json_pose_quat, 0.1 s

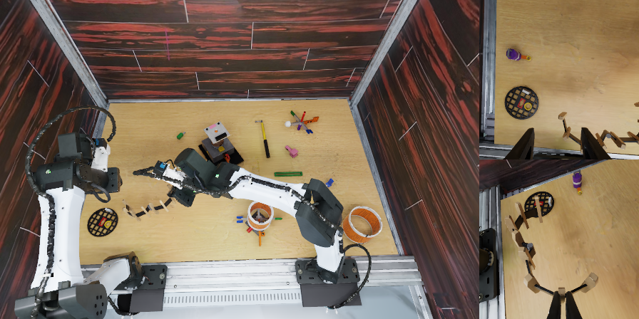R 219 182 171, 6 73 -68, 95 -25 -19, 5. L 231 343 230, 37 3 -93, 7 -100 -1, 46. Camera -108 -8 936, 50 -3 -86, -3 -100 1
{"right": {"position": [0.219, 0.182, 0.171], "rotation": [0.308, -0.747, -0.530, -0.258], "gripper": 0.005}, "left": {"position": [0.231, 0.343, 0.230], "rotation": [0.010, -0.981, -0.036, -0.189], "gripper": 0.046}}

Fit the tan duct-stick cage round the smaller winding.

{"right": {"position": [0.185, 0.157, 0.194], "rotation": [0.263, -0.803, -0.480, -0.235], "gripper": 0.000}, "left": {"position": [0.232, 0.343, 0.230], "rotation": [0.010, -0.981, -0.037, -0.189], "gripper": 0.047}}
